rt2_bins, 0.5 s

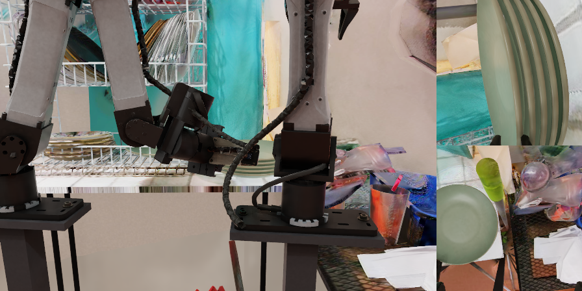R 279 -280 315, 46 -2 -89, -1 -100 1, 93. L 226 -97 64, 84 -44 -32, -28 15 -95, 15. Camera -480 -161 240, 97 11 -21, 12 -99 0

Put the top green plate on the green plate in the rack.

0 128 128 128 128 128 128 0 128 128 128 128 128 129 213
